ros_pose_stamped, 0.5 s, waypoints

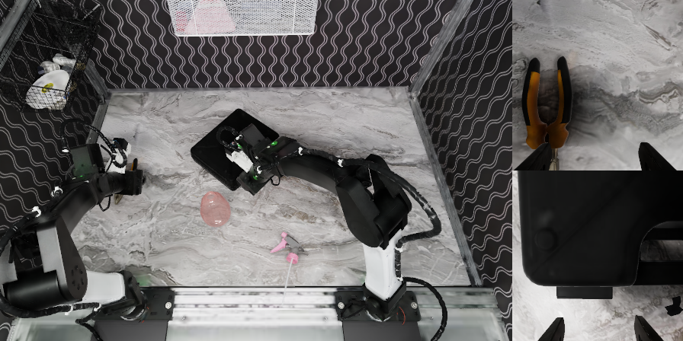R 333 10 57, 24 28 -93, 76 -65 0, 53. L 335 358 73, 59 -8 -80, -12 -99 1, 68. Camera -102 -22 852, 51 2 -86, 0 -100 -2
right_pose: {position: {x: 0.3326, y: 0.0098, z: 0.0566}, orientation: {x: -0.891, y: -0.414, z: -0.168, w: 0.077}}
right_gripper: {position: 0.0526}
left_pose: {position: {x: 0.3353, y: 0.3583, z: 0.0732}, orientation: {x: 0.948, y: -0.054, z: 0.312, w: 0.023}}
left_gripper: {position: 0.0681}

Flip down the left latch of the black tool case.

right_pose: {position: {x: 0.3299, y: 0.0136, z: 0.0570}, orientation: {x: -0.889, y: -0.421, z: -0.161, w: 0.079}}
right_gripper: {position: 0.0517}
left_pose: {position: {x: 0.3238, y: 0.3965, z: 0.0823}, orientation: {x: 0.941, y: -0.051, z: 0.334, w: 0.020}}
left_gripper: {position: 0.0753}
